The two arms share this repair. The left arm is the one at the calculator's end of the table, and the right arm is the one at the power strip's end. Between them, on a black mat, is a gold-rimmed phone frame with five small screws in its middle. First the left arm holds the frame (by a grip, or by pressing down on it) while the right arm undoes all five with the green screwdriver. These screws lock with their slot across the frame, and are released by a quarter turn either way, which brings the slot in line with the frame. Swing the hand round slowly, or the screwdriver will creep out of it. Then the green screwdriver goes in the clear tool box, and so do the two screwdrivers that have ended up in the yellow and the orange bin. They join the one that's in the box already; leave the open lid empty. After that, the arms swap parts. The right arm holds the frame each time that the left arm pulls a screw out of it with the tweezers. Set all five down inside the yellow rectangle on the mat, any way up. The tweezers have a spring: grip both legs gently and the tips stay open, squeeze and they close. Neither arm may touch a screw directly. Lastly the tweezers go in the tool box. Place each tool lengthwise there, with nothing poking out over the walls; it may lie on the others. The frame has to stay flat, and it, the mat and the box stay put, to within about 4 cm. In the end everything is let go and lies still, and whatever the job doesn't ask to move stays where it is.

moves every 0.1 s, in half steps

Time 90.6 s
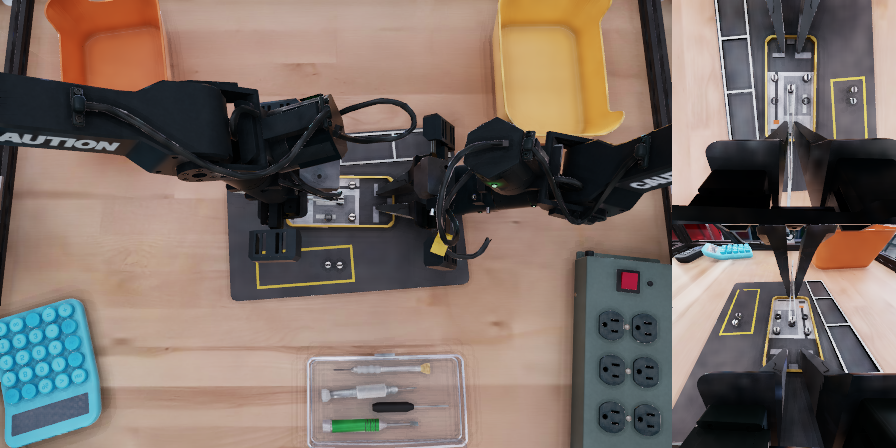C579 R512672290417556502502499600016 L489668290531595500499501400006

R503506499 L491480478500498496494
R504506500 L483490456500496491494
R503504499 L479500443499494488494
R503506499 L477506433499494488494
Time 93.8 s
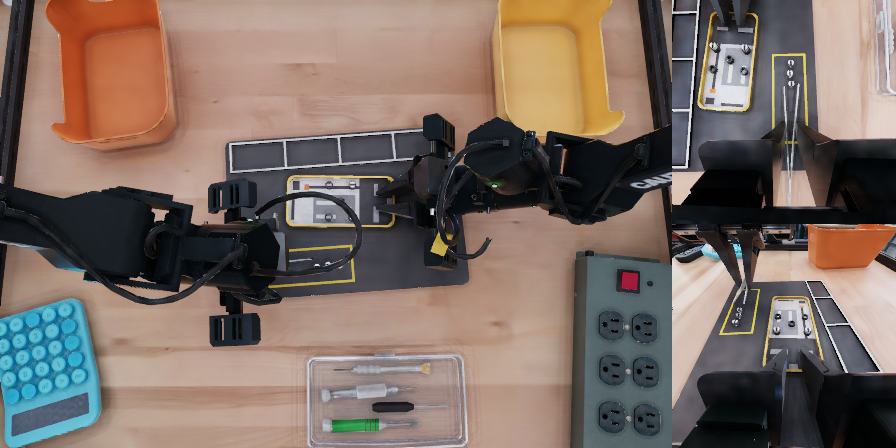C579 R512672290417556502502499600016 L480670269542591503505501400012

R504506500 L501492498
R503506499 L503494499
R503504499
R503504499
R503506499
R503506499
R503506499
R505506498
R505506498 L504496506500502504500
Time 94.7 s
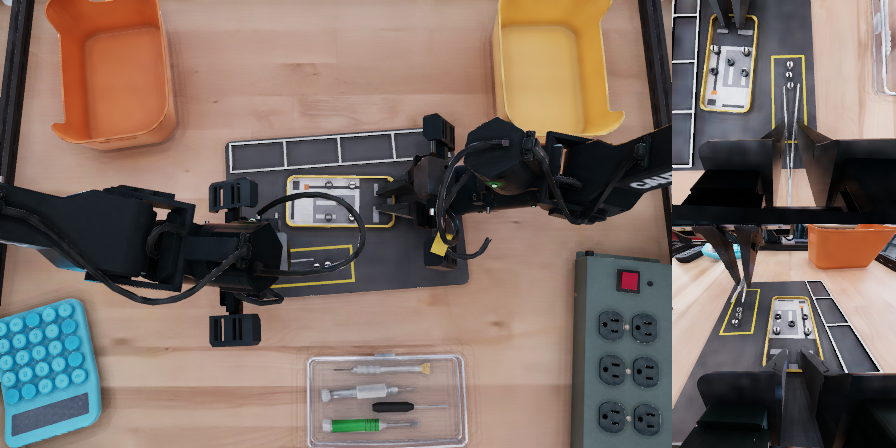C579 R512672290417556502502499600016 L480669269541591503505501400012

R504506500 L508492511500504509500
R504506500 L518488527499506515500
R504506500 L525484539498508521500
R503504499 L535488551500506518500
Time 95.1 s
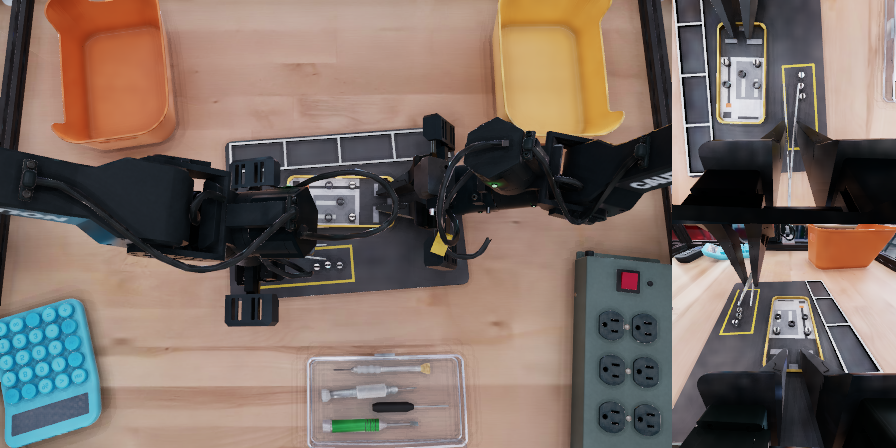C579 R512672290417556502502499600016 L485667275531595501500500400012

R503506499 L541492553499504511500
R503504499 L540500551
R503504499 L535502546
R503504499 L522508528
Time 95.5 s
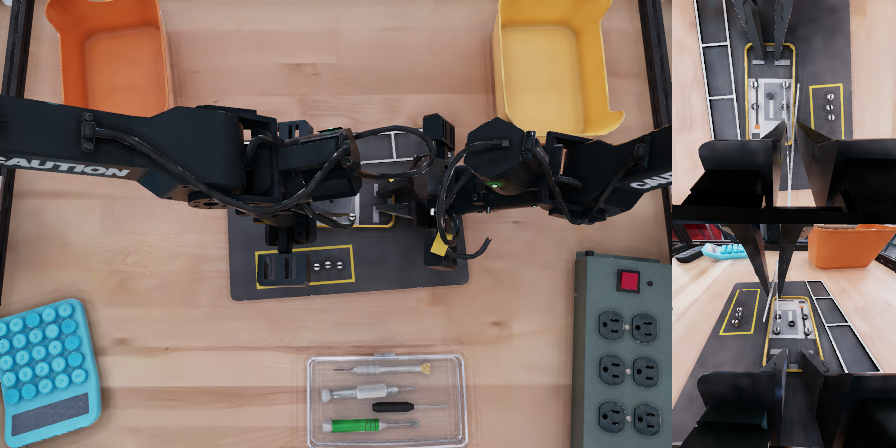C579 R512672290417556502502499600016 L492667284528596500499500400012

R503504499 L513510515
R503504499 L503514504
R503504499 L502512501
R503504499 L500510500
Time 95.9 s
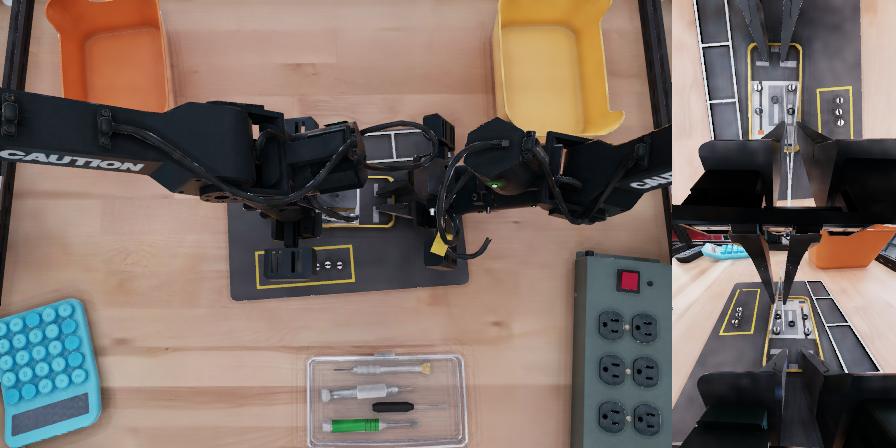C579 R512672290417556502502499600016 L493669285528596500499500400012

R503504499 L500508500
R503504499
R503504499
R503504499
R503504499
R503506499
R503504499
R503504499
R503504499
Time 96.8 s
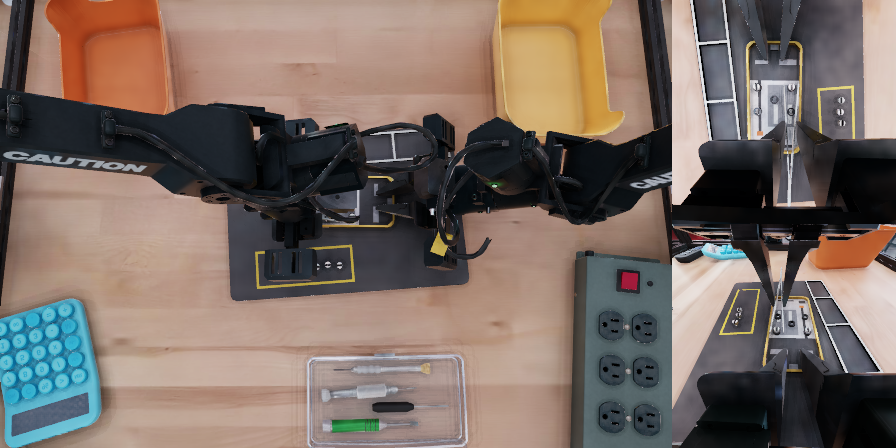C579 R512672290417556502502499600016 L493670285528596500499500400012

R503504499 L500500500500500500488
R503504499 L500500500502500501488
R503504499 L500500500500500500494
R503504499 L500498500500500500494
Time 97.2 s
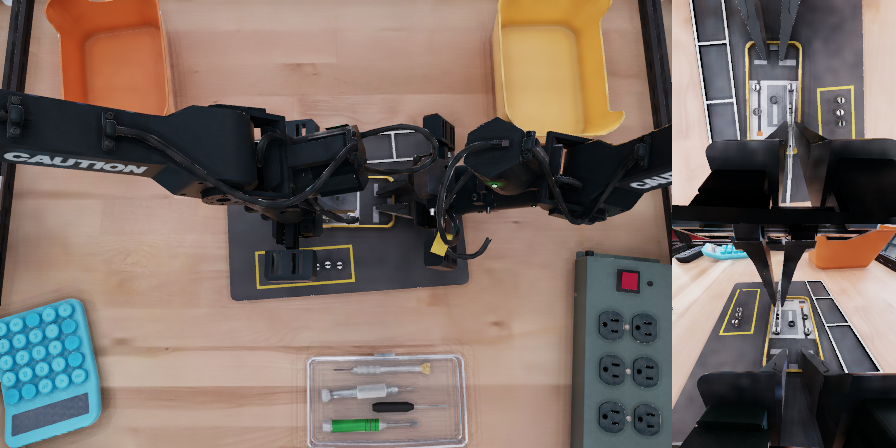C579 R512672290417556502502499600016 L493670285528596500499500400006

R503504499 L500498500500500500494
R503504499
R503504499
R503506499
R503504499
R503504499
R503504499
R503504499
R503504499
R503504499
R503504499 L500496500
R504506497 L500490500
R503504499 L500484500
R504506500 L494480495
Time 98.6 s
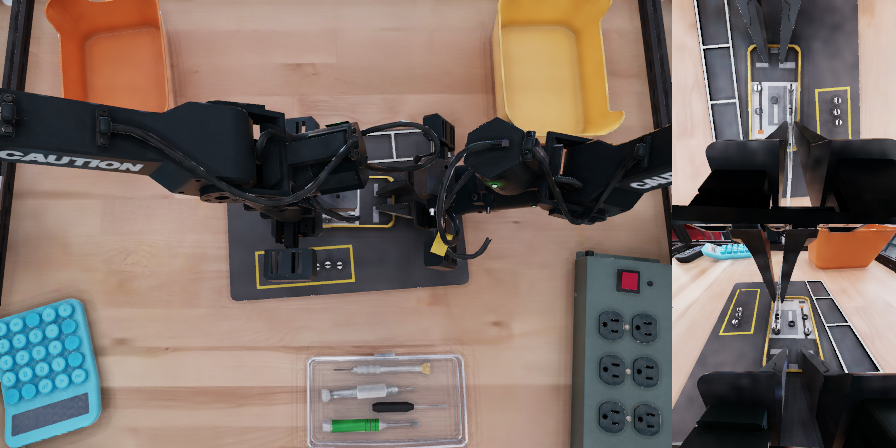C579 R512672290417556502502499600016 L493668285527596500499500400006

R503504499 L486480487500498496494
R504506497 L472490471500496491494
R503504499 L460500458501494489494
R504506500 L454506449501494489494
